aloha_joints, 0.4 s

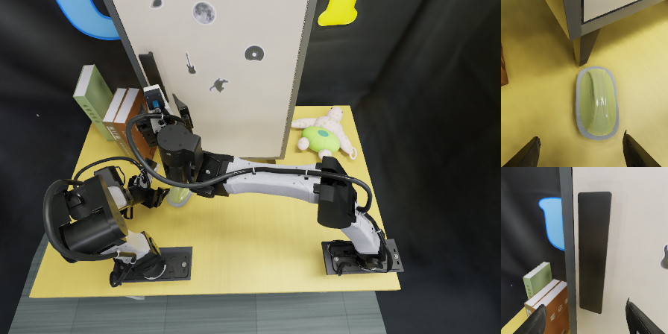R joints 75 126 115 19 57 -8, 286 229 499, 94 32 8, 32 -95 1, 67. L joints 28 82 18 1 38 48, 262 335 131, 62 -35 -70, -49 -87 1, 69. Camera -167 39 963, 51 -2 -86, -4 -100 0
[0.495, 1.426, 0.315, 0.020, 0.657, 0.837, 0.75, 1.318, 2.196, 2.011, 0.332, 0.991, -0.141, 0.73]

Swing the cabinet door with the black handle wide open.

[0.495, 1.426, 0.315, 0.020, 0.657, 0.837, 0.74, 1.231, 2.282, 2.144, 0.259, 0.897, -0.123, 0.67]
